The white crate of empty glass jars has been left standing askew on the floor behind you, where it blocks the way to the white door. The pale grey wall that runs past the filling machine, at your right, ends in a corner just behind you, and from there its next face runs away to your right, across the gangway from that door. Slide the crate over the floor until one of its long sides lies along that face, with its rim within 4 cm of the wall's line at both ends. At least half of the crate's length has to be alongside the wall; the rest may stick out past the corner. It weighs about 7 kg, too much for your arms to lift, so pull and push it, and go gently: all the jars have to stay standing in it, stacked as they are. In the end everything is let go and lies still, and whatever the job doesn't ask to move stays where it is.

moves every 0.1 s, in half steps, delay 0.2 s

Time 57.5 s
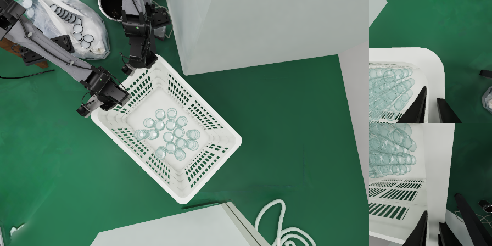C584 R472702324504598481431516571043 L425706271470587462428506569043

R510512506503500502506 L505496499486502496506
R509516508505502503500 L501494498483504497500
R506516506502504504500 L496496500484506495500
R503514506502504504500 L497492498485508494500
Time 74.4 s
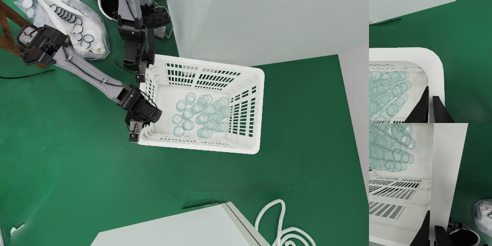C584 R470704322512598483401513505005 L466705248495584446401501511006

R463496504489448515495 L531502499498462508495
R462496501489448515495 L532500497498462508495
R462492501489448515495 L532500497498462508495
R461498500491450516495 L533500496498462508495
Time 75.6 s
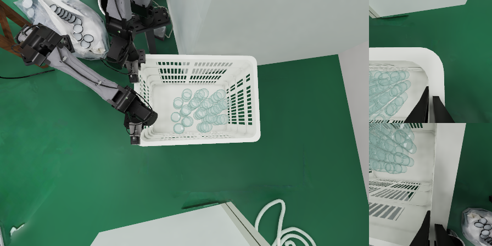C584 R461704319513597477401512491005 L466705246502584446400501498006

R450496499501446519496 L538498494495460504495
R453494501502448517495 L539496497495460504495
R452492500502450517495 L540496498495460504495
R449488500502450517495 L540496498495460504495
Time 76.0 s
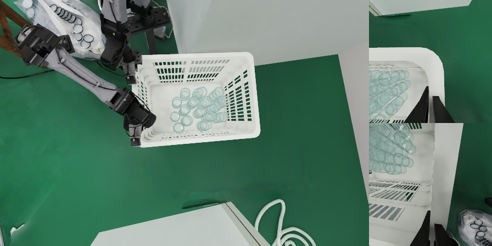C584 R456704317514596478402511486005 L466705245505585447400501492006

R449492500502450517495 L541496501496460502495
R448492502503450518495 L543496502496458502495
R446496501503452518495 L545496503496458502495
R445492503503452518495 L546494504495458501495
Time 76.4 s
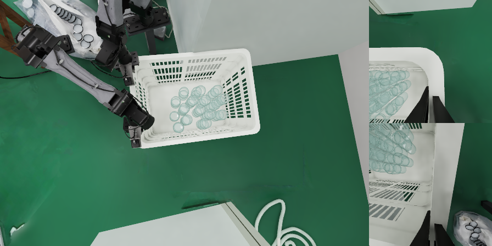C584 R454704316515596478402511481006 L466705243507585448401501489006

R445494503503452518495 L547494507495458501495
R460488502502450513495 L543496506494460506495
R475484499500448504495 L536496505491464511495
R505486503497448505495 L537498508490466513495
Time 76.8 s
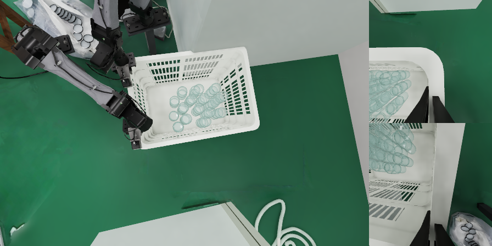C584 R450704314516596479403511477006 L466705242510585448401502484006

R531484502493446508495 L538498510490468513495
R551484504492446514495 L551498511492472509495
R569484505490446517495 L565498515495478504495
R583484509491448508495 L579500516501478503495
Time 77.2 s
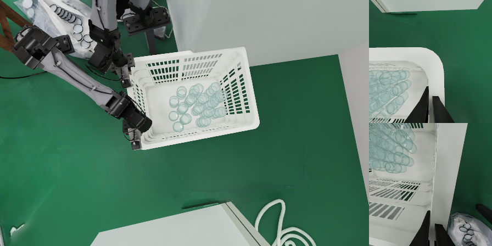C584 R450704313515597479404510474006 L466705242511585448401502483006

R594486513493450500494 L587502521507478504495
R594488513493450496494 L585504521510478506496
R588486516494452494493 L578504522509478508496
R582490518494454494493 L568500523507480508496
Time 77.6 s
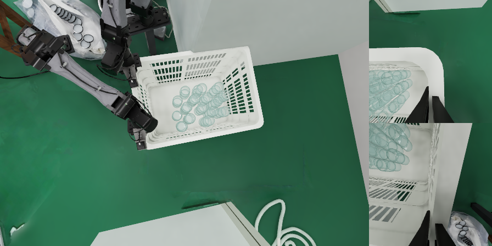C584 R456703313508597479404502471007 L473705242512586450402504483005

R577490519495456497493 L562500524504480509496
R562488517495456497493 L548496521499480509497
R560488516497456498493 L545494519498480508496
R558488515498456499493 L543494518497482510496
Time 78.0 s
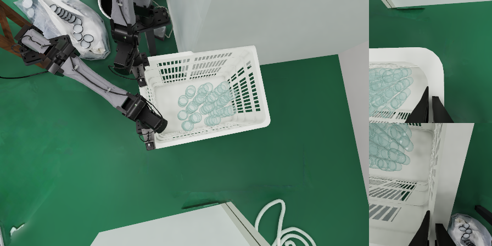C584 R464704314510597478405503469008 L481705243513588455402506483005

R556488514498456499493 L541494517495482509496
R553490517499456497493 L536496518496482507497
R546488517500456496493 L528496519496482507497
R538490515501468494493 L521496515498488503496
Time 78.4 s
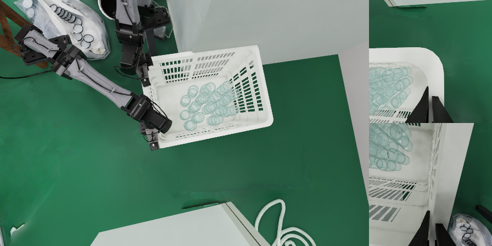C584 R467703315509597478405502470008 L484705244513589456402506482005

R531492514503480490493 L515496513501494498496
R530492513504486489493 L512498511502496497496
R525494512505498487493 L506500510505500491496
R521494512507506483494 L501500510510506487496
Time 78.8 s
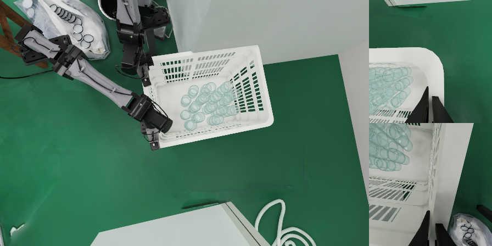C584 R467704315509597478404503471007 L484705244513589456402506483005

R519490511507506483494 L499500509510508487497
R519490511505500487495 L502500508509508489497
R520492509504494489500 L503500511509506492497
R518488508503492490500 L501500510508506493497
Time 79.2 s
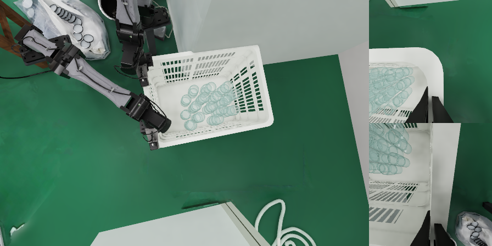C584 R468704315510597479402506479005 L484705244516589456402509483004

R518486508503490490496 L501500510507506495497
R500500500500500500497 L500500500500500500497
hold
hold
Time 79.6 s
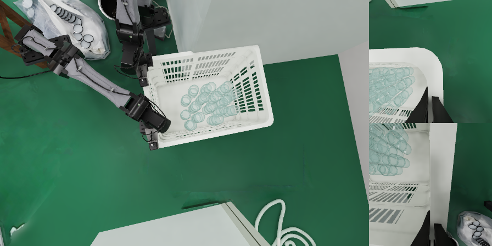C584 R468704315510597479402506481004 L484705244516589457402510483004

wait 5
R500498500503500499540 L502500501501500498540
R500498500504500498540 L502498501499500497540
R499494502514500496540 L500492500493500496540
R498488499523502492531 L502482497486500492531
R496472502526502492523 L507452492482500487524
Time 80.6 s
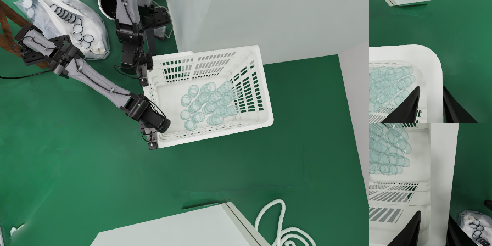C584 R468703316511598481402507481050 L483707246515590459402509484050

R495464516528502491508 L514428487479500485509
R495450529523502492500 L515406486479500485500
R492442534517502494500 L512400491481500489500
R493446533513502494500 L507416495485500494500
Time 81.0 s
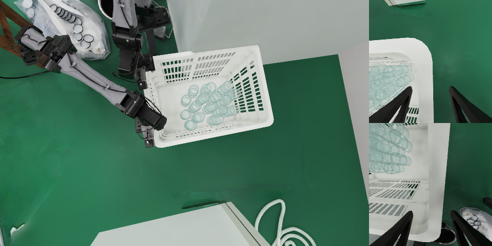C584 R467698314512598488402510482073 L481703247517589457402511484073

R494446527507500495500 L503436499489500498500
R496464519505500496500 L498468499494500503500
R501480514 L497484498494500506500
R501490510 L499486497493500505500
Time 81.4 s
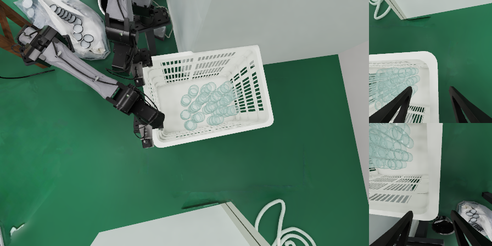C584 R466691316513599492402511483073 L482691247522586453403517484073

R500492504 L503484495492500502500
R499492502 L503484495492500502500
R500492500 L503484495492500502500
R498492499 L503484495494500503500
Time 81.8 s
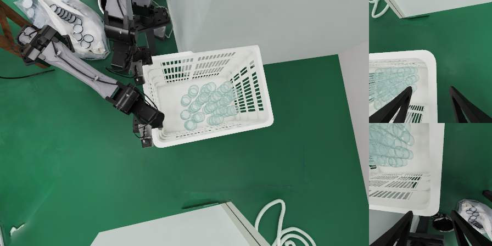C584 R466690318513599495402512483073 L481691247521586454402515484073

R499492497 L503486495
R499496497 L503488495
hold
L498506499
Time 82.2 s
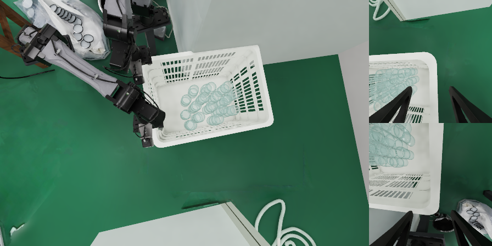C584 R466689318514599494402513483073 L482689247521585451402515484073

L500506500
L500506500
L500510500
L500510500
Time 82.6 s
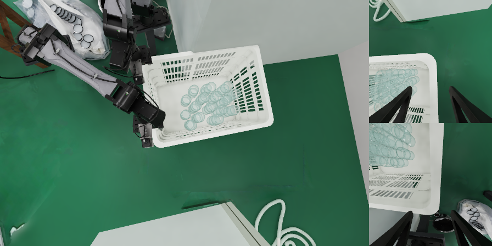C584 R466689318515599494402514483073 L482688246520585450402514485073

L500510500
L500510500
L500510500
L500510500
L500510500
L500510500
L500510500
L500510500
L500510500
L500510500
L500508500
L500508500
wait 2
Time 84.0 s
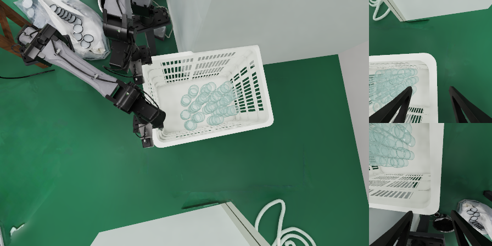C584 R466689318515599494402514483073 L482689246520585451402514484073

hold
hold
hold
hold
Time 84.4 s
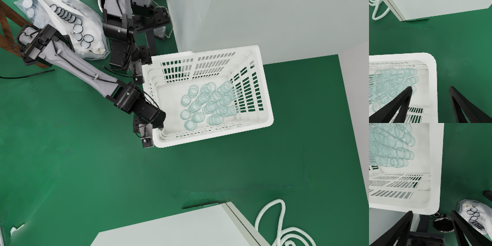C584 R466689318515599494402514483073 L482689246520585451402513484073

hold
hold
hold
hold
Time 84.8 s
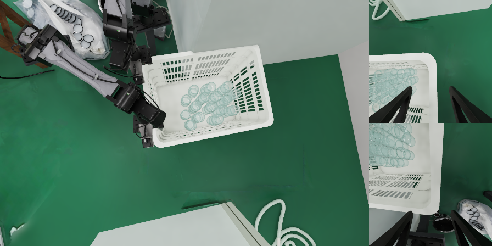C584 R466689318515599494402514483073 L482689246520585451402513484073

done
